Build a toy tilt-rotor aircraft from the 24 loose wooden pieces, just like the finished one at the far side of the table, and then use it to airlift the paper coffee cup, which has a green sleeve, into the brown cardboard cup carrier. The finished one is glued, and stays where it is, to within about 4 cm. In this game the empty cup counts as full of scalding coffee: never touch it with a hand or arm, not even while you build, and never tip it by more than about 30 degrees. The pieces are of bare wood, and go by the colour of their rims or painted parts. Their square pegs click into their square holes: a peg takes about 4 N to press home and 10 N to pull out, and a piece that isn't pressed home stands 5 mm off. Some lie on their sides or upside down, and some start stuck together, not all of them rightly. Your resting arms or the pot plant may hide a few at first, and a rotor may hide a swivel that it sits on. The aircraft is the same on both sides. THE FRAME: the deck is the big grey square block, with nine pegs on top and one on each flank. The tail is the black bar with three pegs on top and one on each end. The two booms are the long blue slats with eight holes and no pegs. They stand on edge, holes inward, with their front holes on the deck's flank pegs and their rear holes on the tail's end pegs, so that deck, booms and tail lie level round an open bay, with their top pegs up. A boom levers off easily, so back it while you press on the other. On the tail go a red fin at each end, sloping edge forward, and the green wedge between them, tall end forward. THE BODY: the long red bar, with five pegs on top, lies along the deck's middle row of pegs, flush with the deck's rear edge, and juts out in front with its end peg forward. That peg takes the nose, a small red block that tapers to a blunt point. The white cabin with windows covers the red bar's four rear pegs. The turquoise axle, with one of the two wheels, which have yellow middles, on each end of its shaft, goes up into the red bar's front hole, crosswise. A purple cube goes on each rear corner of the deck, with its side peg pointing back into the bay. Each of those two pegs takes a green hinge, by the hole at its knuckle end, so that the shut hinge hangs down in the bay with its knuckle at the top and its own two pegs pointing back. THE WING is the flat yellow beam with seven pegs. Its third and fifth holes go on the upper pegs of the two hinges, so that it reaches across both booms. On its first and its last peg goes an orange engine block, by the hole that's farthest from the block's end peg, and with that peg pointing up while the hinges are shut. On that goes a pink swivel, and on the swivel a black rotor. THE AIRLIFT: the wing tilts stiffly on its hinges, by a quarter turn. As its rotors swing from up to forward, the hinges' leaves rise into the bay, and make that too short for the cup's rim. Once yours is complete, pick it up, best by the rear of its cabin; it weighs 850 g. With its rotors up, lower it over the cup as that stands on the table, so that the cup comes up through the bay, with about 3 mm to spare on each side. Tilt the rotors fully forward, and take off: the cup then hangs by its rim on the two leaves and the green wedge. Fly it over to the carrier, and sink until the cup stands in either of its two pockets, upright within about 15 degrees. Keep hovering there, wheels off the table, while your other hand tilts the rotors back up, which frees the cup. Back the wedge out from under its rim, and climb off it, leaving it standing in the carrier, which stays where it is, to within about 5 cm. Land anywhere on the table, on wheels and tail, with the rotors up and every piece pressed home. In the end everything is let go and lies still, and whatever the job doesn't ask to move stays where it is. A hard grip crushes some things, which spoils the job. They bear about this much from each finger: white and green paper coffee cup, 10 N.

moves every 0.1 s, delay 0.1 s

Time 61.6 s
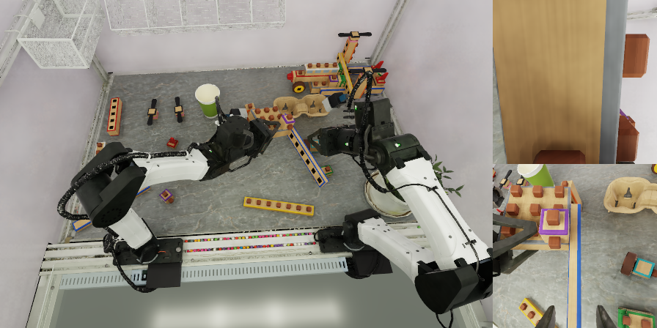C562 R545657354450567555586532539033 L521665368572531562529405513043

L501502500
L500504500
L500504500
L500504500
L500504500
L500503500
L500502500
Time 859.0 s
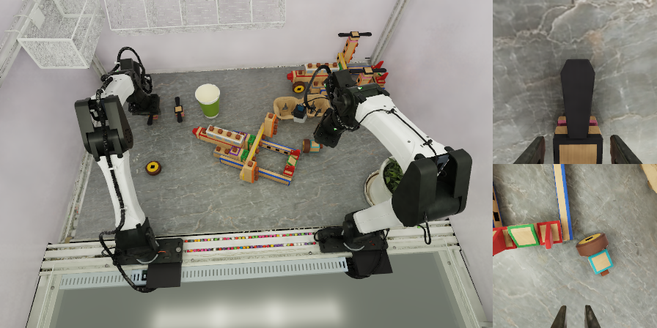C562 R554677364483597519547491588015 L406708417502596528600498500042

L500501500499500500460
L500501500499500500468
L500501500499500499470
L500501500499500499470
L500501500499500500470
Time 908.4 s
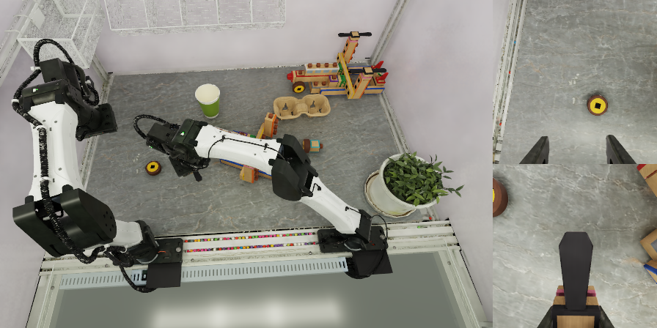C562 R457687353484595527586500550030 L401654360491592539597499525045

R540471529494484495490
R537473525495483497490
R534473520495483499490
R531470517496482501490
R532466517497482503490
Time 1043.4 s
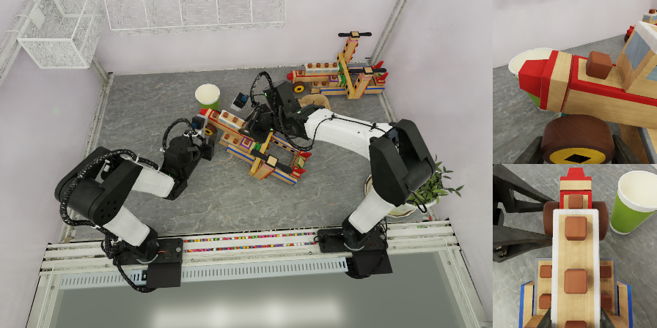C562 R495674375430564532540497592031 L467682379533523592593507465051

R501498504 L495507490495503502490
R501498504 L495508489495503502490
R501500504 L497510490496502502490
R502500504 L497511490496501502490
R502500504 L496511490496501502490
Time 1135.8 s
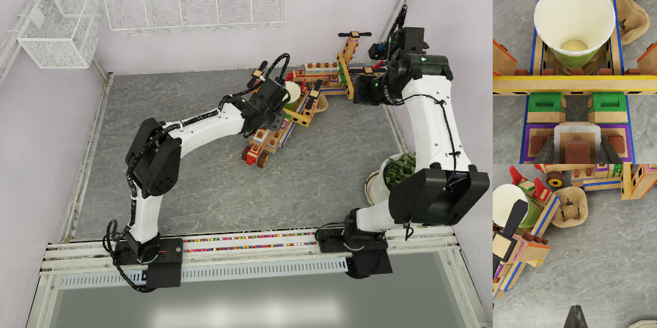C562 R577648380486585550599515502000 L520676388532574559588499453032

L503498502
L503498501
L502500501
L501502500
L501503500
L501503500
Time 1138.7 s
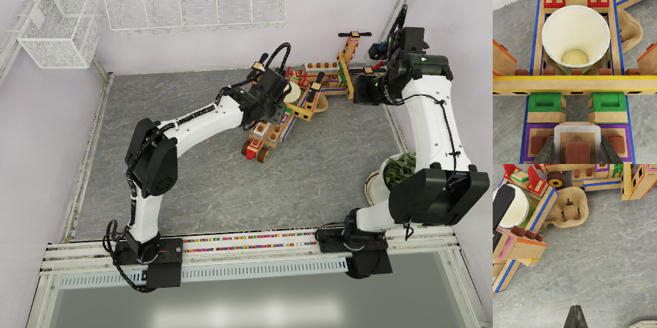C562 R577648380486585551599515502000 L520669389532574559588499453032

L502484497
L501485497
L500485496
L500486496
L500487496
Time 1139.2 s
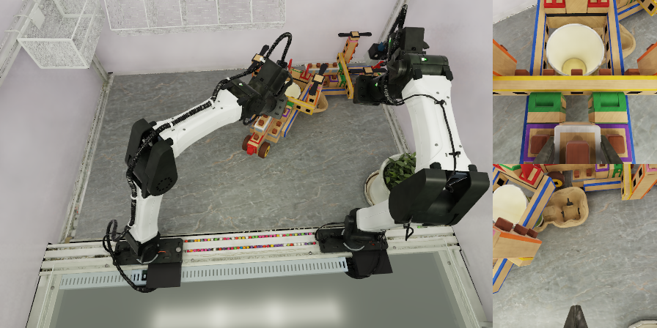C562 R577648380486585551599515502000 L521661390533573560588499453032

L501487496
L501489497
L501491497
L501500497
L501507496499500502490
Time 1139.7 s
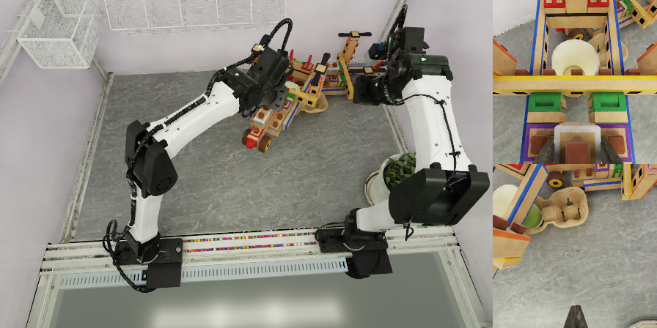C562 R577648380486585551599515502000 L520652390534571561588498453032

L501513495
L501513495500500502490
L500513495
L499512496501500501490
L499507497
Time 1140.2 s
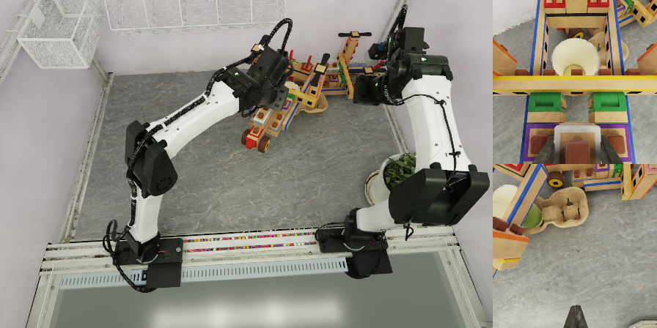C562 R577648380486585551599515502000 L520656389532573560588499453032

L500501499503500499490
L502495499504500498490
L502492500505500497490
L502493500504499497490
L501493499504499498490
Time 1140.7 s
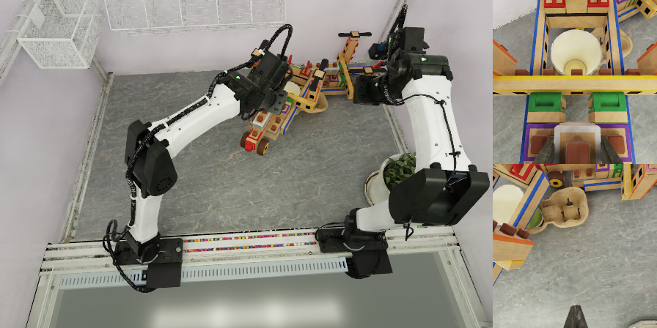C562 R577648380486585551599515502000 L520658389533573560588499453032

L500491499503499498490
L501491499503499498490
L501493499
L501496500
hold
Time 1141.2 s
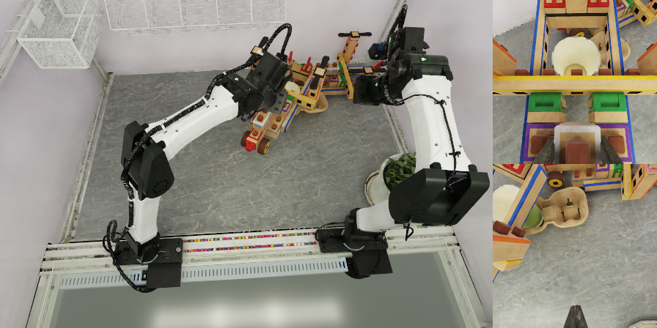C562 R577648380486585551599515502000 L520654389534570563588499453032

L500505500
L499506500
L500505500
L500504500
L500502501
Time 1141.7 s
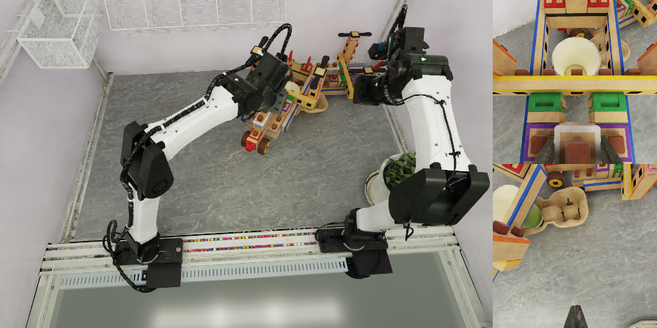C562 R577648380486585551599515502000 L520655389533570563588500453032

L500502501
L497500501
L494498502
L490497502500499500490
L487496500
L482495498499499500490
L478492498
L473489499
L470489499500499499490
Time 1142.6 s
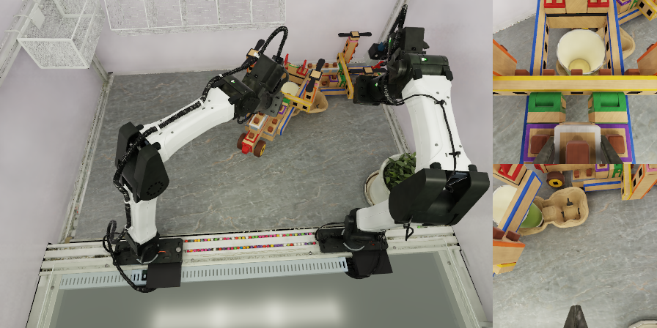C562 R577648380486585551599515502000 L514656387531572562589500455032

L470491498
L471493498500500499490
L470496496
L470498495498501499490
L469499496
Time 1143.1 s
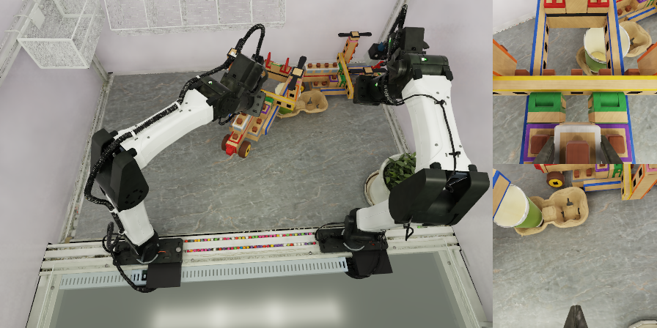C562 R577648380486585551599515502000 L500653385529572563591500459032

L469499496498501499490
L468501495
L469502495498502500490
L470507495
L471512495498502500490
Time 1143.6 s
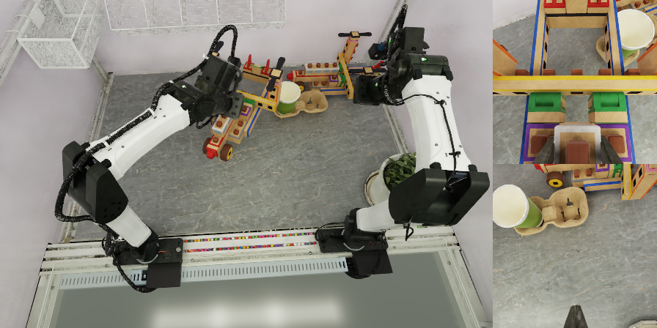C562 R577648380486585551599515502000 L485653382527572564592499462032

L472520495498502500490
L474525495497503500490
L478529497497503499490
L480531498498503499490
L484532499499504498490
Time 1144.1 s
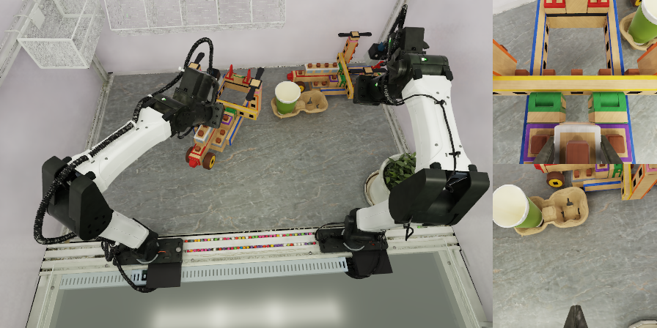C562 R577648380486585551599515502000 L473662379523575562594500465032

L486531499499504498490
L490530501500504497490
L494527502500504497490
L500519503501505497490
L503516503501505497490
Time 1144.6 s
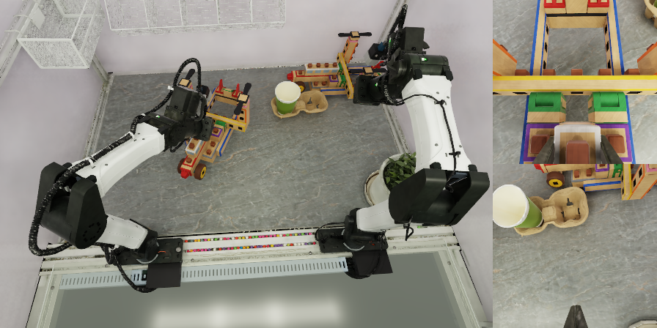C562 R577648380486585551599515502000 L466674377522576561594500466032

L504514503501505497490
L504515503500504497490
L503513502499504497490
L503514502499504498490
L504514502499504498490
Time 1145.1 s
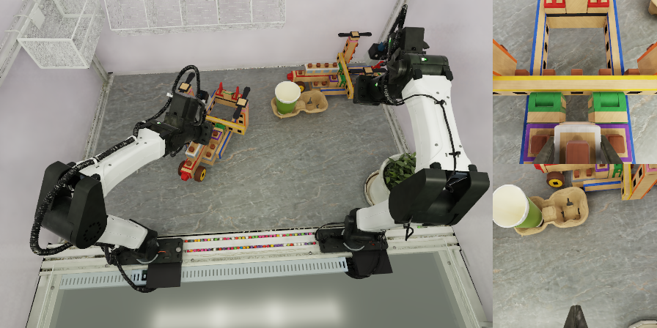C562 R577648380486585551599515502000 L466677378524574563594500465032

L505516501498504498490
L505517501498504498490
L505517501497504499490
L504518501497504499490
L504517501497504499490
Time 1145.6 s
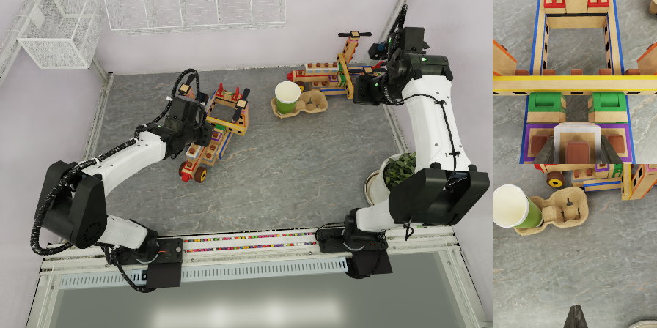C562 R577648380486585551599515502000 L466679378524573564594500465032

L505517501497504499490
L504516500496504499490
L504515500496504499490
L504515500496504499490
L504515500496504499490
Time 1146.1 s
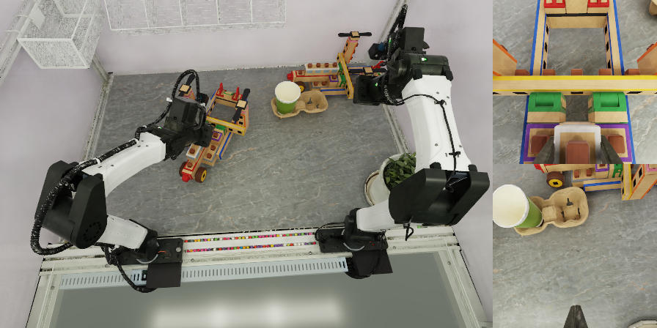C562 R577648380486585551599515502000 L466679378525572564593499464032

L504514500496503500490
L503513499496502500490
L502507498
L501502499
hold
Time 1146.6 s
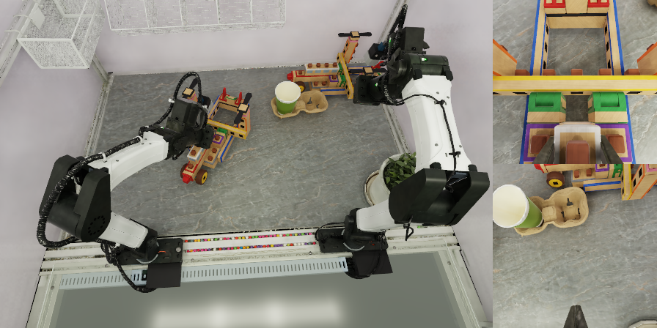C562 R577648380486585551599515502000 L467683378527575561592497462032

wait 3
L501501501
L502504500500500501490
L504507500500500502490
L504506500
L502507500
L501507500
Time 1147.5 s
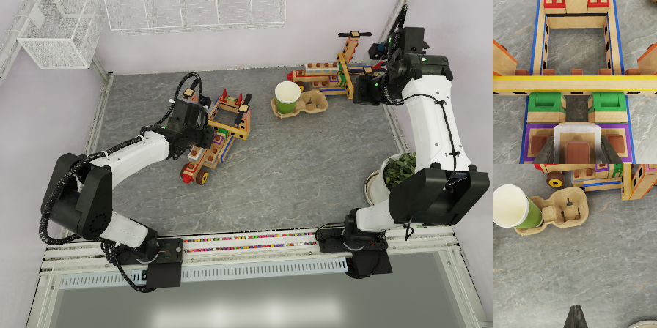C562 R577648380486585551599515502000 L467685378526575560593498462032

L502508499
L501509499
L501509499
L501508499
L501508499
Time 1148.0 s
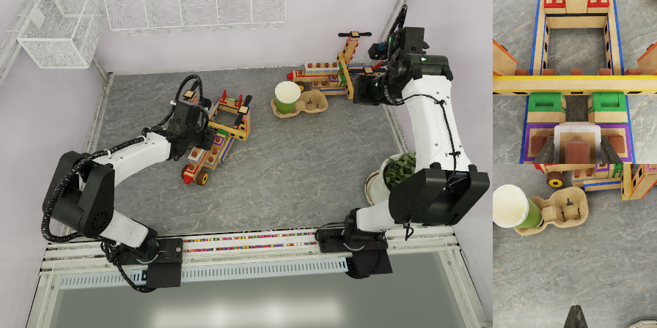C562 R577648380486585551599515502000 L467687378526575560593498462032

L501507499
L501507499
L501508499
L501508499
L501508499
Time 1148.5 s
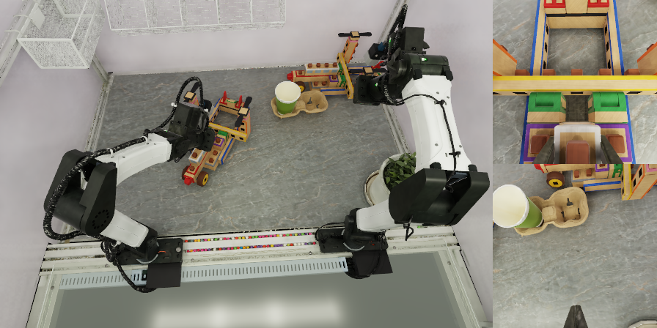C562 R577648380486585551599515502000 L467688378526575561593498462032

L501508498
L501508498
L501507498
L501506498
L501506498
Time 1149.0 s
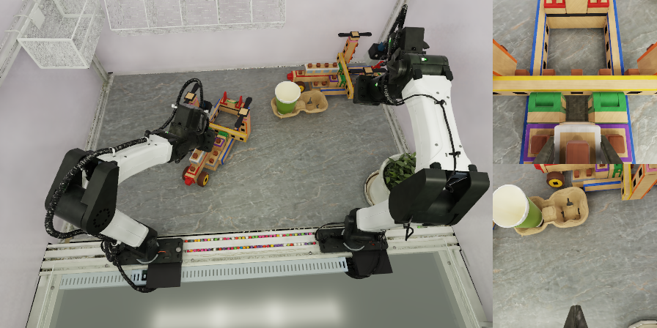C562 R577648380486585551599515502000 L467689379527574561593498462032

L501507497
L501507497
L500507497
L500507496
L499507496
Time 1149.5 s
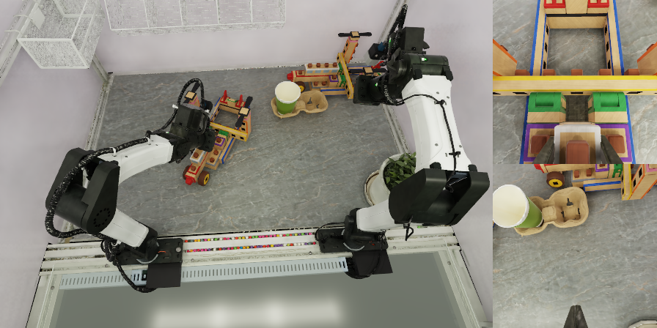C562 R577648380486585551599515502000 L467689379526574563593499463032

L499507496
L499507496497500501490
L499506496
L498505496
L498505496
L498505496
L499505496
L498505496
L498505496
L498505496
L499505496
L499505496
L499504496
L499504496
L498504496
L498504496
L498504496
L499502498499500500514
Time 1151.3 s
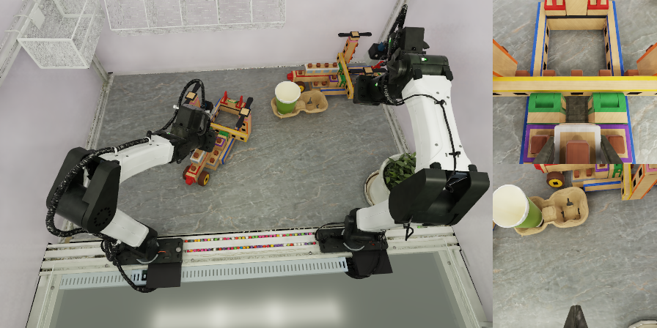C562 R577648380486585551599515502000 L467690379526574562593499462032

L499500501500500500508
L500499501500500500507
hold
L498501500
L498501500
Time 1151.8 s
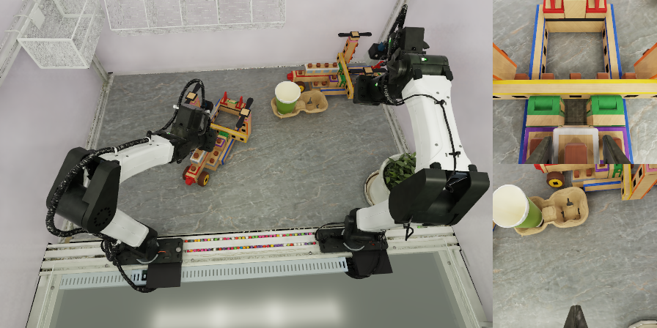C562 R577648380486585551599515502000 L468689379527573563593499462040

L498501500
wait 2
L497493494
L496485489500500500500
L491472478
L486459471
L474457469497501503500
L464463471492501508500
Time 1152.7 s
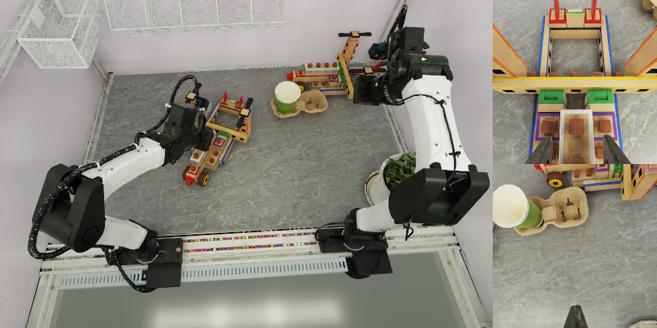C562 R577648380486585551599515502000 L464675373528571565592498462040

L458475477488503511500
L453484481485505513500
L456493480484507514500
L455490474483510513500
L454486469481512512500
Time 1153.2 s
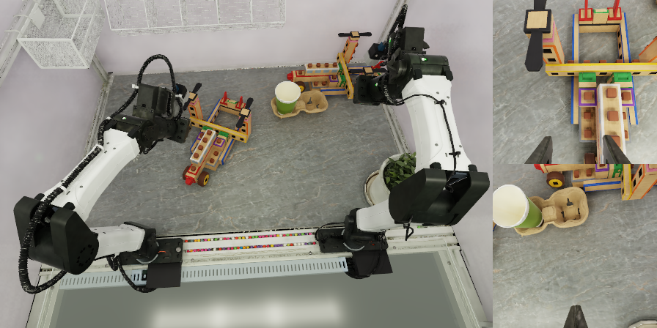C562 R577648380486585551599515502000 L446662370520580557592505461040

L452481461480513509500
L455480453480514507500
L466484446480515504500
L475486444481515501500
L489495455485513500500
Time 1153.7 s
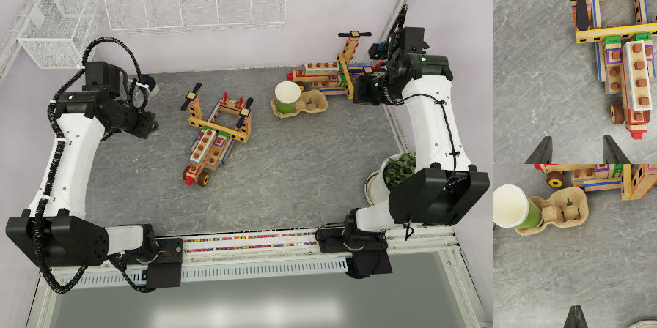C562 R577648380486585551599515502000 L429650359518588544588505454040

L499503467488510499500
L505509477490508498500
L505507484493505498500
L504505488495503498500
L503505490495502499500
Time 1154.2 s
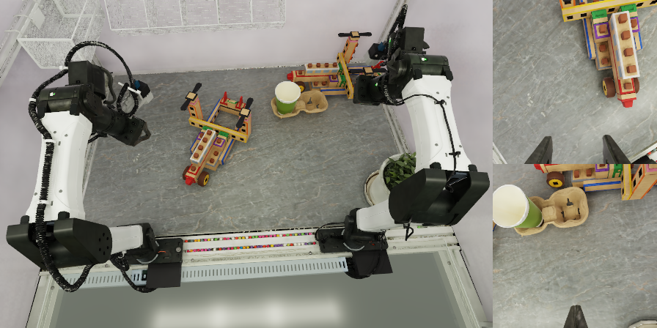C562 R577648380486585551599515502000 L429650353521591537585501448040

L502504492496502499500
L501503495497501499500
L501502497
hold
hold
